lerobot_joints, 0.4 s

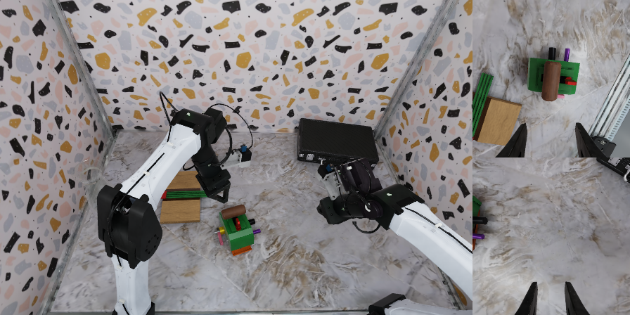R joints 24 68 57 -47 0 0, 277 -189 174, 48 20 -85, 39 -92 1, 28. L joints -26 111 112 -88 19 37, 307 105 199, -8 -32 -94, -88 -42 22, 51. Camera -136 88 848, 66 -4 -75, -2 -100 3
{"right_j1.pos": 24.0, "right_j2.pos": 68.0, "right_j3.pos": 56.6, "right_j4.pos": -47.0, "right_j5.pos": -0.3, "right_j6.pos": -0.5, "right_grip.pos": 28, "left_j1.pos": -25.6, "left_j2.pos": 111.0, "left_j3.pos": 111.7, "left_j4.pos": -87.7, "left_j5.pos": 18.7, "left_j6.pos": 36.8, "left_grip.pos": 52}

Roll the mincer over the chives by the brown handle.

{"right_j1.pos": 24.0, "right_j2.pos": 68.0, "right_j3.pos": 56.6, "right_j4.pos": -47.0, "right_j5.pos": -0.3, "right_j6.pos": -0.5, "right_grip.pos": 29, "left_j1.pos": -27.8, "left_j2.pos": 108.1, "left_j3.pos": 99.5, "left_j4.pos": -78.1, "left_j5.pos": 17.9, "left_j6.pos": 41.8, "left_grip.pos": 53}
